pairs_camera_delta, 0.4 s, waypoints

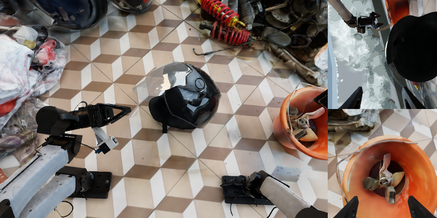R 504 -3 516, 45 1 89, 58 75 -31, 73. L -117 4 524, 98 -20 1, -1 0 100, 60. Camera 731, -2 -32 -95

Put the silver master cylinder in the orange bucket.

R: position x=+5 y=+20 z=-7 rotation rx=-5.2 ry=+1.3 rz=+2.8 grip=+1 | L: position x=+0 y=+0 z=+0
